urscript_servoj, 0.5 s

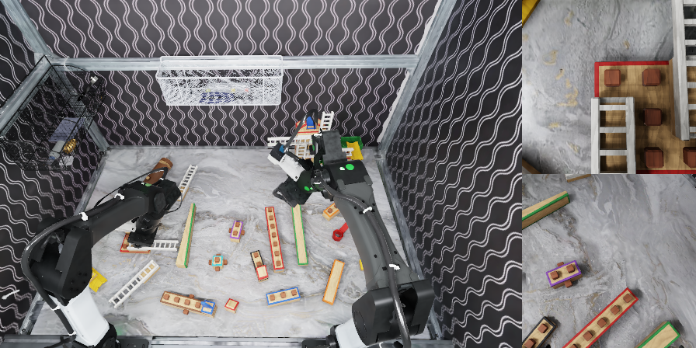R joints 11 87 91 -58 -28 -36, 360 -159 280, 41 56 -72, 81 -58 2, 70. L joints -13 105 74 -69 -27 -110, 300 278 84, 1 49 -87, 100 -2 -1, 45. Camera -101 -108 914, 62 1 -79, 1 -100 -1
servoj([0.1916, 1.5226, 1.5939, -1.0104, -0.4861, -0.6206]) # right
rq_move(67) # right
servoj([-0.2323, 1.8378, 1.2910, -1.1999, -0.4718, -1.9209]) # left
rq_move(133) # left

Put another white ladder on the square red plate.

servoj([-0.2108, 1.9105, 1.4616, -1.2064, -0.3752, -1.5226]) # left
rq_move(134) # left
